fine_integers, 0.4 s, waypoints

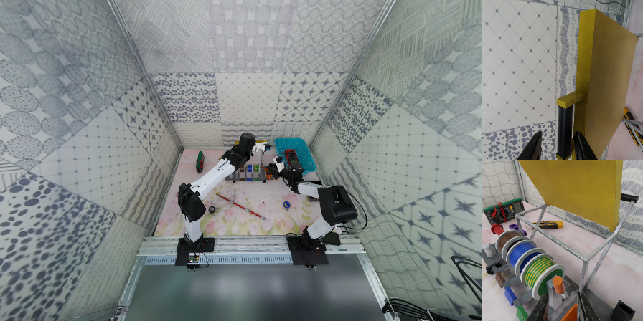R 423 -139 163, 68 69 -23, 71 -70 -1, 25. L 470 1 354, 92 -20 -33, -34 -1 -94, 31. Camera -113 57 887, 63 -1 -77, -1 -100 0
42347,-13876,16293,-19813,-8229,-15622,2523,47047,114,35367,-13971,15865,-12118,3110

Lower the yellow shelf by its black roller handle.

42002,-13896,16742,-19692,-8395,-15616,2561,47949,-627,34467,-13859,16029,-11979,3008
